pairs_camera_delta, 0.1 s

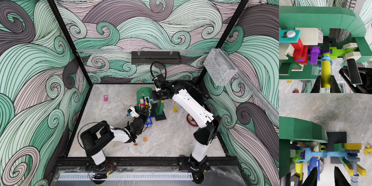R 118 27 802, -15 18 97, 98 -9 17, 29. L 51 101 815, 34 -73 59, -2 -63 -78, 16. Camera 887, 0 -64 -76

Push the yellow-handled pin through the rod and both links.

R: position x=+0 y=+0 z=+0 rotation rx=+0.0 ry=+0.0 rz=+0.1 grip=+1 | L: position x=-5 y=-7 z=+5 rotation rx=-0.3 ry=-1.5 rz=-0.8 grip=-3
